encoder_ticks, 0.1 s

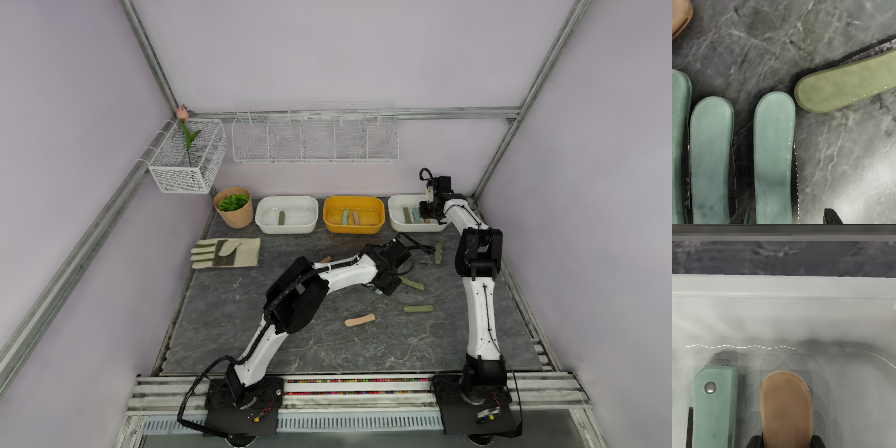R joints -2 151 132 -38 -1 -1, 635 -323 28, 55 -1 -83, -2 -100 0, 23. L joints -55 127 97 -36 -5 -8, 309 -109 41, 28 -28 -92, -72 -70 0, 35. Camera -124 70 875, 64 -1 -77, -2 -100 1
2026,3764,3550,1617,2041,2037,23,1425,3489,3147,1639,1996,1958,35

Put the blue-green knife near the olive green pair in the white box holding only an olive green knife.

2026,3764,3550,1617,2041,2037,0,1427,3503,3156,1654,1993,1961,36
